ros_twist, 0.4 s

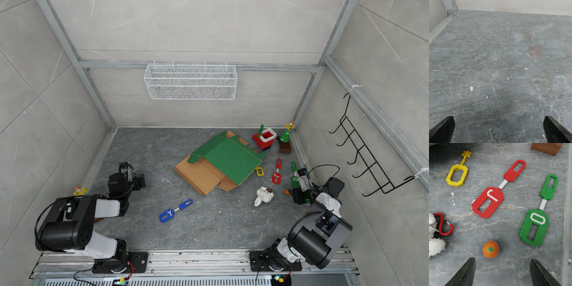R 278 -447 72, 68 14 -72, 25 -97 4, 57. L 361 339 56, 88 11 -47, 13 -99 0, 94. Camera -124 -42 876, 65 -2 -76, -1 -100 2

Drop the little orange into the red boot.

right_twist: {linear: {x: -0.009, y: -0.002, z: -0.003}, angular: {x: -0.01, y: 0.01, z: 0.01}}
right_gripper: {position: 0.058}
left_twist: {linear: {x: 0.000, y: 0.000, z: 0.000}, angular: {x: 0.00, y: 0.00, z: 0.00}}
left_gripper: {position: 0.094}
